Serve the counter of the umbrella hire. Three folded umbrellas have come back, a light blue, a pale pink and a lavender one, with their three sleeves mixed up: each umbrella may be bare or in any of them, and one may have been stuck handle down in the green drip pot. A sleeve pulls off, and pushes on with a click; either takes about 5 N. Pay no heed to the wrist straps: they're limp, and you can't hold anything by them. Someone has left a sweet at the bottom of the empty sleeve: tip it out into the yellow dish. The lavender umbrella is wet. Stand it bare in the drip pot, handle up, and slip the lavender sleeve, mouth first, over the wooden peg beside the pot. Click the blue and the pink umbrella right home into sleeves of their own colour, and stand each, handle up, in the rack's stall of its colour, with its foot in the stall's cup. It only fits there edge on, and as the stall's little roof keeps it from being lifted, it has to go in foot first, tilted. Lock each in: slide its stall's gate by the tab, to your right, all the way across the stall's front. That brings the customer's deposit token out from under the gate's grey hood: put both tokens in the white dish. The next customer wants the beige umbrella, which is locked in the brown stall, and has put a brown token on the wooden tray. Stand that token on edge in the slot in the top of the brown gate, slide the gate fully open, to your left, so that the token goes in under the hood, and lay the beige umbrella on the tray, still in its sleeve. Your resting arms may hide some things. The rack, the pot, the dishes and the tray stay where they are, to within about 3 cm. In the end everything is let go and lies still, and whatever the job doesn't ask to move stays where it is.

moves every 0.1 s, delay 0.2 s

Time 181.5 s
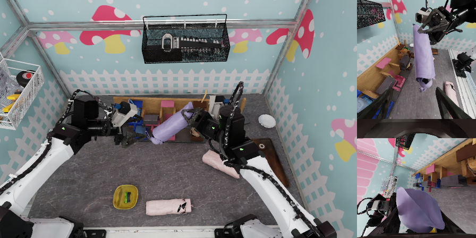C552 R505640366433524570546588514056 L471647358589537526528500404080

R510490509503509504490 L506494500
R508492507503507503490 L506494500
R507492506503506503490 L506494500
R506493505503506503490 L505494501
R507493505503505503490 L505494501
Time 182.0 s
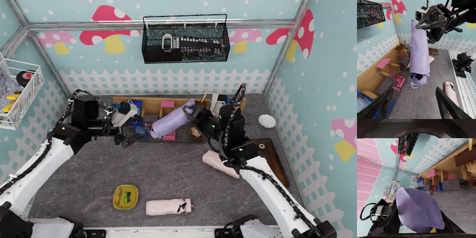C552 R506638368436521574544589512056 L471647358589537526528500404080

R506493505503505503490 L505495500
R506494505503505502490 L504496500
R507494505502506502490 L504497500
R507494505502506502490 L504497500
R506494505502505502490 L504497500
R506494505502505502490 L504497500
R506494505502505502490 L503497501
R506494505502505502490 L503497501
R506495505502505502490 L503497501
R506494505502505502490 L503496501
R506494505502505502490 L503496501
R507494505502505502490 L502497500
R507494505502506502490 L501498500
